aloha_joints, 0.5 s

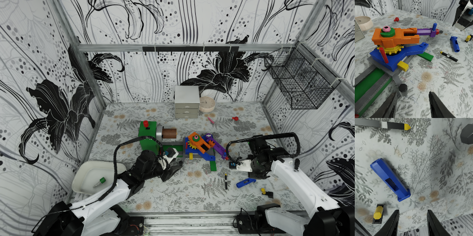R joints 9 65 45 -61 7 -76, 203 -296 100, 20 -10 -98, 97 -10 21, 41. L joints -37 61 23 9 22 6, 223 63 140, 44 -78 -45, -86 -51 5, 43. Camera -125 60 884, 64 -1 -77, -1 -100 0
[-0.654, 1.064, 0.406, 0.161, 0.389, 0.113, 0.45, 0.159, 1.134, 0.790, -1.057, 0.128, -1.320, 0.43]

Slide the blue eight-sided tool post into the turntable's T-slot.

[-0.593, 0.980, 0.337, 0.230, 0.486, 0.165, 0.46, 0.352, 1.237, 0.674, -1.022, 0.272, -1.604, 0.42]
